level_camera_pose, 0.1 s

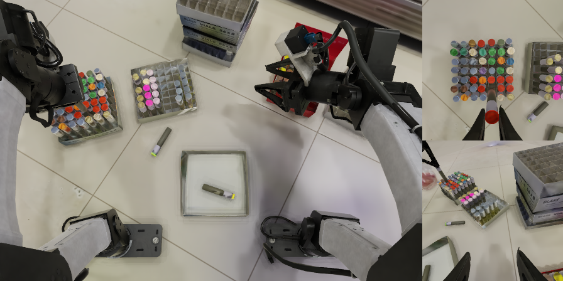R 106 517 297, -80 43 41, 50 12 86, 50. L -286 529 270, -10 93 35, 97 0 26, 14. Camera 710, -1 95 31, 100 1 0
R526629324420543541550512586050 L429632318490593535597500526014

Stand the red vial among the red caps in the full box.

L428634317490593535596500526007
